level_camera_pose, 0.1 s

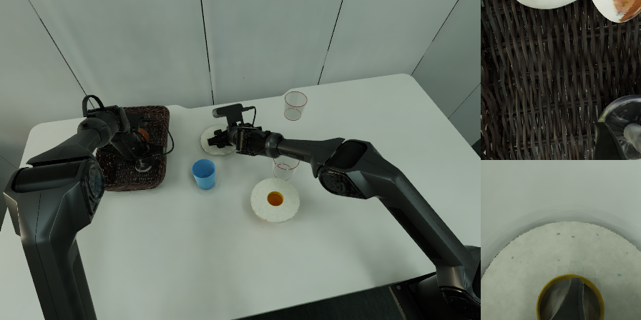R -32 687 570, -22 70 68, 95 1 31, 63. L -284 661 447, -1 98 19, 100 1 0, 40. Camera 711, 0 83 56, 100 0 0
R492672393478570568595501531063 L429665362499598519600501500040

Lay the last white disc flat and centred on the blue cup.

R492674392478571567595500531064
